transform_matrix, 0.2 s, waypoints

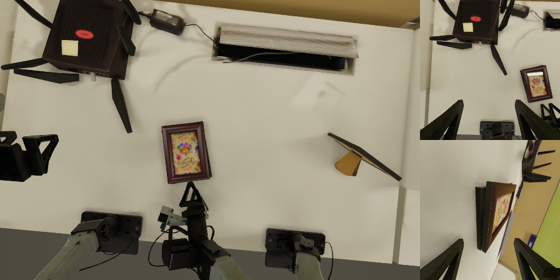R 150 50 45, 84 22 -50, 46 20 86, 79. L 276 360 305, 46 0 -89, 2 -100 1, 79. Camera 298 25 707, 2 -2 -100, 10 -99 2
right matrix: -0.287 0.462 0.839 0.150 0.956 0.196 0.218 0.050 -0.064 0.865 -0.498 0.045; gripper: 0.079
left matrix: 0.889 0.016 0.457 0.276 0.017 -1.000 0.002 0.360 0.457 0.006 -0.889 0.305; gripper: 0.079

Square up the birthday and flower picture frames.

right matrix: -0.287 0.465 0.838 0.148 0.958 0.141 0.250 0.057 -0.002 0.874 -0.485 0.060; gripper: 0.080
left matrix: 0.889 0.016 0.457 0.276 0.018 -1.000 0.001 0.360 0.457 0.007 -0.890 0.305; gripper: 0.080
